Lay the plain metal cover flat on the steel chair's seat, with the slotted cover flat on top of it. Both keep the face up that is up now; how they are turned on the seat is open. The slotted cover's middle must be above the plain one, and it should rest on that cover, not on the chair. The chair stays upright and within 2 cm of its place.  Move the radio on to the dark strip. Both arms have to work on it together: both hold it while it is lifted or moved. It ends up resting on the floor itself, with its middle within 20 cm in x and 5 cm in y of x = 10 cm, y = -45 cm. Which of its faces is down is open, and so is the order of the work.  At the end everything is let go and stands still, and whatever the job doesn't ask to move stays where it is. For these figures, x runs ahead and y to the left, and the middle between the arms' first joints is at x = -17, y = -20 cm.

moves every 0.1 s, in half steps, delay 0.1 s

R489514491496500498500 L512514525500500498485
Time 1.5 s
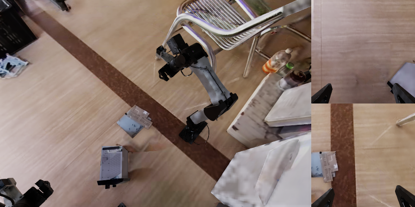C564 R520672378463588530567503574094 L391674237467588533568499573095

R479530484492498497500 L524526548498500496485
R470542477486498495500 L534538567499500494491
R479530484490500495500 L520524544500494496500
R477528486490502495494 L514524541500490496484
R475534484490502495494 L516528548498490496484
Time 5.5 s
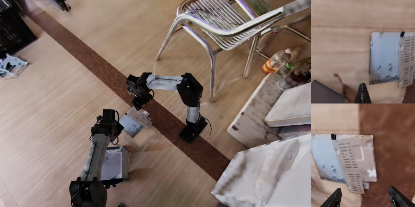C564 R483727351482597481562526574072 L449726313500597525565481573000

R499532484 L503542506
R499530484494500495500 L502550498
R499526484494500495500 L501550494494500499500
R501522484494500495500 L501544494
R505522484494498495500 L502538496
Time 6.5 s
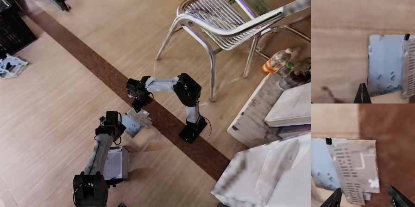C564 R482734351481596482562526574072 L450734316500596528564478573000

R507512485495500493500 L501522488492500499500
R507508485495498493500 L501522488492500499500
R509508485495498493500 L501520488492500499500
R509508485495498493500 L501520488492500501500
R509508487495500493500 L501518488492500501500
R509506489494500495500 L501514488494500501500
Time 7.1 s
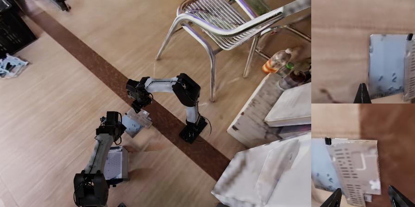C564 R481735350482596481562526574072 L450737315500596527564479574000

R509502493 L501508490
R507502495 L501502492
R504500498
hold
hold
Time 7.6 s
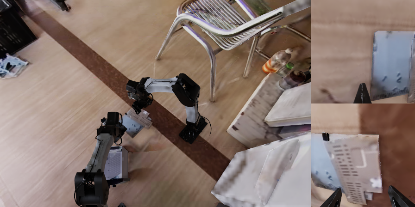C564 R483736349483596479563527573072 L451738314500597525564481574000

hold
hold
hold
hold
R500512504 L497508510
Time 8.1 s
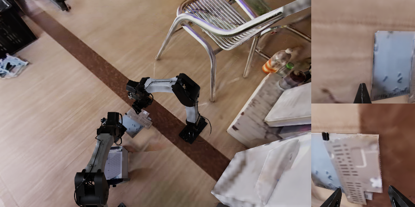C564 R483736349484596479563527573072 L450738314500597525564481574000

R498524504 L496518518
R497522506 L496518518
R493522507 L496518522
R489518507 L496512526
R489514507 L496504526508500501500
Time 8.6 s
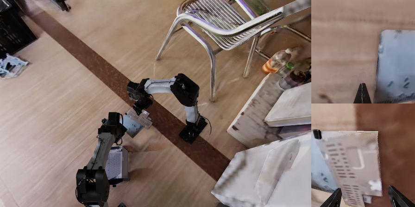C564 R484739348485596478563526573072 L450742314500598522564483575000

R492514505 L496506524506500501500
R492516505 L496508520506500499500
R492518505 L496512520
R492520505 L496514518
R492518505 L499516516
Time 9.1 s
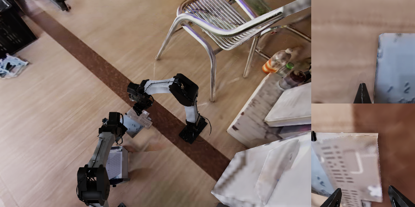C564 R483742348485596478563526573072 L450744316500597523564483574000

R492518505 L501518512
R491512507 L499516510
R491510507 L499514506
R493510505 L499510506
R493510505 L499510506
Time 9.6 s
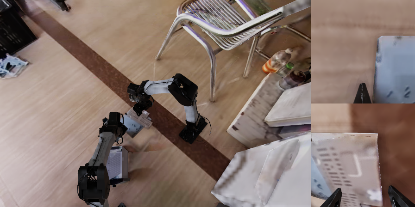C564 R484743348485596478563526573072 L450745317500597524564482574000

R494510503 L498510504
R494510503 L498508504
R493510505 L500508502
R493510505 L502508502
R493510505 L502508500
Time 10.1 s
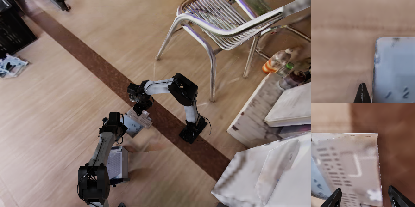C564 R484743348485596478563526573072 L450745317500597525564481574000

R495510506 L502508498
R493510505 L502508498
R494510503 L502508496
R494510503 L500508496
R494506503 L500504496
R494502503 L500498496
R494498503 L504498500
R492494501 L507496507
R488496497 L513496511
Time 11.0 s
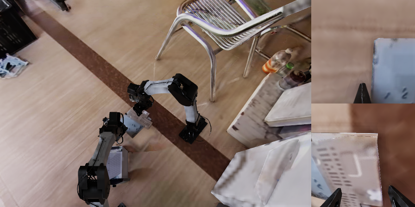C564 R484743348485596478563526573072 L451745318500597526564480574000

R483494492 L515496515
R479494488 L517496514
R473494484 L521496514
R473494484 L521496514
R473494484 L523496514
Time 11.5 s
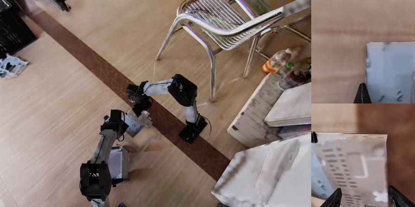C564 R482743346484597479563526573072 L452745321500597526564480574000

R477494488 L519498510
R485494493497496506495 L516496505
R488494495493490509495 L514496503
R491494493489484511495 L514496505
R493494491485478515500 L514496505
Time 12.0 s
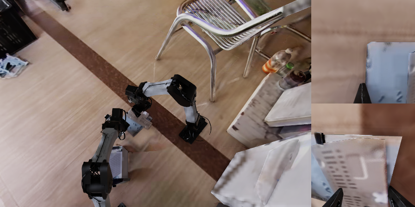C564 R481743346485597479563526573068 L453745322500597525564481574000

R495494492483474515500 L514494505
R495496492483472515500 L516494505
R495498492483472515495 L516494505
R495500492485472513495 L514494505
R495500492485472513495 L514494505
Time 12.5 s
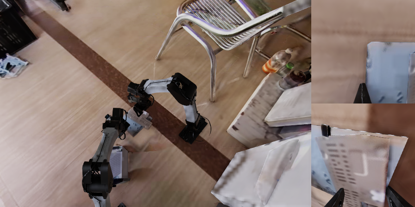C564 R483742347482593468552536577062 L453745322498597524564483575000

R495500492483470513500 L512494505
R493502489487476511500 L511494507
R491502489489482509500 L511494507
R489504489495488508500 L509494507
R487504491495490508500 L510494505
